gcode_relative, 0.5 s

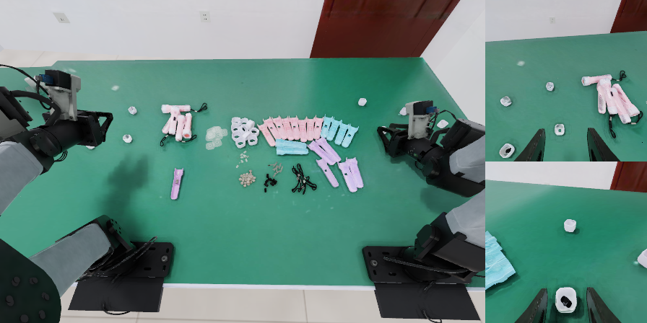R 363 -365 23, 90 27 -34, 29 -96 0, 40. L 292 398 146, 88 -11 -45, -12 -99 0, 43. Camera -68 43 522, 53 3 -85, 2 -100 -2

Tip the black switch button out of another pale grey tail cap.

T1 G91 G1 X-0.5 Y-0.6 Z-3.7 A0.1 B-0.5 C-0.5 S41.3
T2 G91 G1 X0.0 Y0.0 Z0.0 A0.0 B0.0 C0.0 S43.5
